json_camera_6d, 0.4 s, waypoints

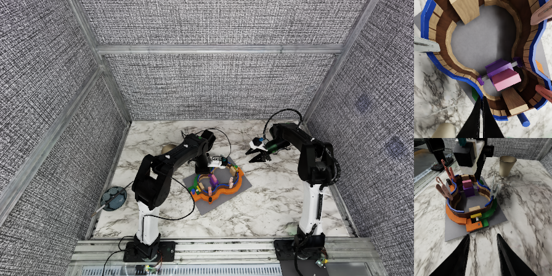R 214 96 924, -83 46 30, -20 -76 62, 43. L -7 166 908, 17 62 76, 3 77 -64, 3. Camera 880, 0 -64 -77
{"right": {"position": [0.214, 0.096, 0.924], "rotation": [-0.516, -0.454, -0.727, -0.197, -0.763, 0.616], "gripper": 0.043}, "left": {"position": [-0.007, 0.166, 0.908], "rotation": [0.985, -0.130, -0.116, 0.027, 0.770, -0.637], "gripper": 0.003}}

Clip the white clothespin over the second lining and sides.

{"right": {"position": [0.215, 0.098, 0.924], "rotation": [-0.520, -0.455, -0.723, -0.200, -0.758, 0.621], "gripper": 0.044}, "left": {"position": [-0.007, 0.166, 0.908], "rotation": [0.985, -0.131, -0.116, 0.027, 0.770, -0.637], "gripper": 0.000}}
